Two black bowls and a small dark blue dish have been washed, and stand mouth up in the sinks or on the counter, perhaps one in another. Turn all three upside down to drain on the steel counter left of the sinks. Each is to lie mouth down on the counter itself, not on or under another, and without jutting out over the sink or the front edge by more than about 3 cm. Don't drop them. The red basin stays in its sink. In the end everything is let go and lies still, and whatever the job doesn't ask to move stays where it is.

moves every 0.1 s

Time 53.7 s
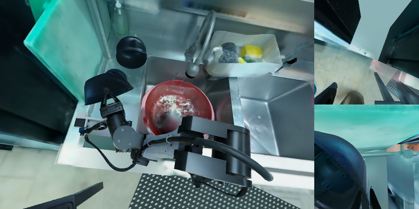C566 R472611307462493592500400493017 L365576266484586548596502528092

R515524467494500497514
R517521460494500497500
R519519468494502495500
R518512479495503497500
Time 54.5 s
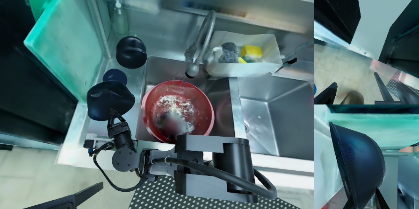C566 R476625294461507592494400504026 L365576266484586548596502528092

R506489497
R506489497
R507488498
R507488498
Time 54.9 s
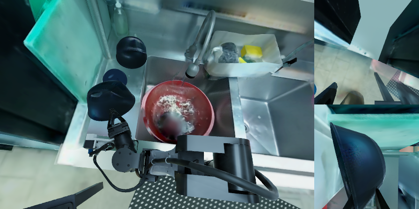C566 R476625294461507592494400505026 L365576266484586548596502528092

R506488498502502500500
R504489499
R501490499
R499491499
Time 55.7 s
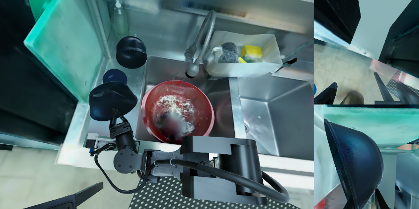C566 R478623294463506593493400503026 L365576266484586548596502528092

R497498499
R497499499
R497499499
R497499500
R498499500
R498499500
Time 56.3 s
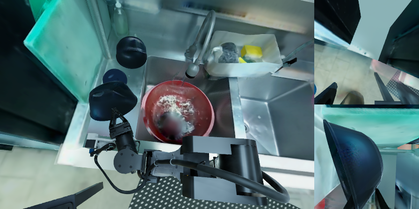C566 R478623294463506593493400503026 L365576266484586548596502528092

R498499500
hold
hold
hold
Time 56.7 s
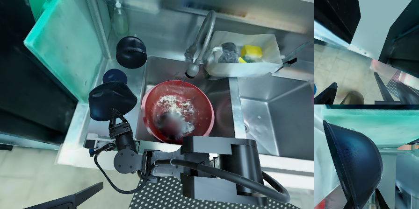C566 R478623293463506593493400503026 L365576266484586548596502528092

R503509497494501496540
R507518493489501491540
R507516490485501496540
R504507490483502504528
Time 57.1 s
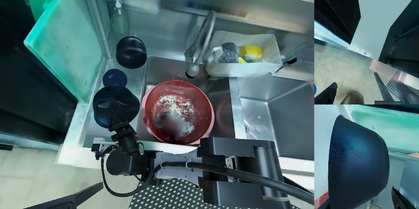C566 R481630291464521591474404512076 L365576266484586548596502528092

R498501491483503509516
R494499493483504511500
R493504496484504510500
R493511497485504508500
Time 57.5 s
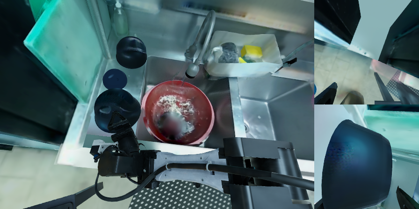C566 R482633288466539586474409531092 L365576266484586548596502528092

R494512500488504507500
R494511503491504506500
R500514504495506503500
R507518506497508500500
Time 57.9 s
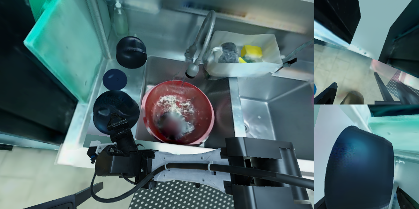C566 R480635286464545582479411540092 L365576266484586548596502528092

R516520494498507497500
R521520482499506495500
R521511474500504495500
R521503471500503496500
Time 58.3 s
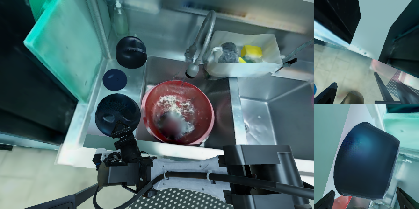C566 R485640279469552580471415544092 L365576266484586548596502528092

R517482481502504500500
R510465488502505504500
R501453492502505507500
R496450492502504509500
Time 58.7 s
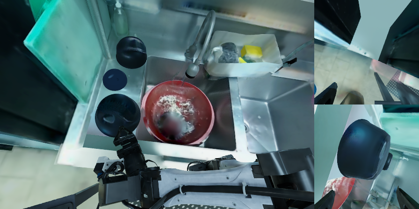C566 R489630273470553580471415545092 L365576266484586548596502528092

R496461493502504509500
R496471495503503507500
R499486499503503503500
R501494502503503501500
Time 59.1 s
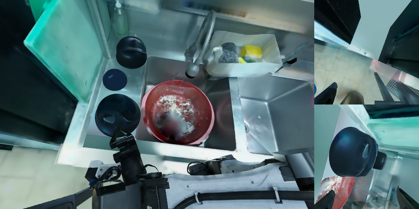C566 R486621270466551579477414545092 L365576266484586548596502528092

R502498504503503500500
R502498504503503500500
R502498504503503499500
R502498504503503499500
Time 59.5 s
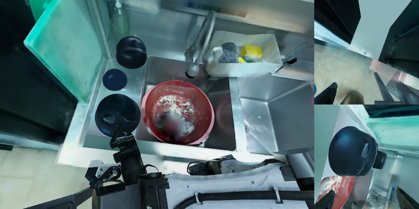C566 R487620270467550580478414545092 L365576266484586548596502528092

R501499503503502500500
R501501502
R501503501
R501504501
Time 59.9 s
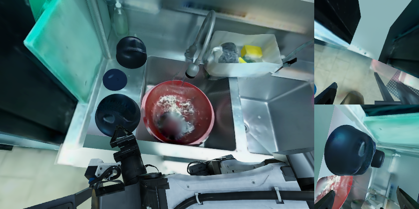C566 R487619271468548581480412544092 L365576266484586548596502528092

R500505500
R500505500
R500505500
R500503500
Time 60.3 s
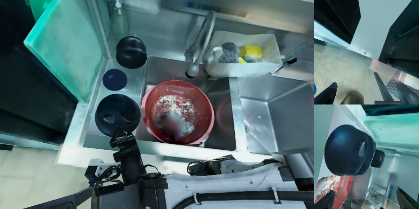C566 R487619271468548582479412543092 L365576266484586548596502528092

R501503500
R501502500
R501502500
R501502500
R501502500
R501502500
R501502500
R501502500
R501502500
R501502500
R501502500
hold
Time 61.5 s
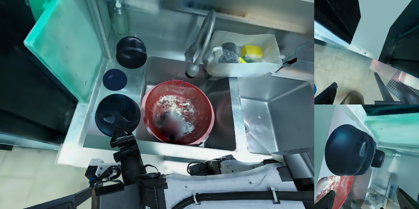C566 R487620271468548582479412543092 L365576266484586548596502528092

done
